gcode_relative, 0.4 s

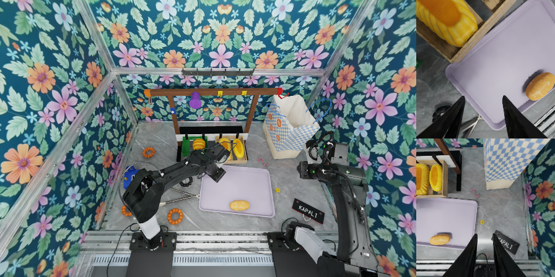R 232 -334 257, 56 1 -83, 0 -100 -1, 28. L 280 23 119, 26 -28 -92, -70 -71 2, 60. Camera -127 72 901, 63 -1 -78, 0 -100 1

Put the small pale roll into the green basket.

T1 G91 G1 X0.0 Y0.0 Z0.0 A0.0 B0.0 C0.0 S27.7
T2 G91 G1 X-36.3 Y-20.7 Z-11.4 A-0.6 B-1.2 C-10.6 S58.7
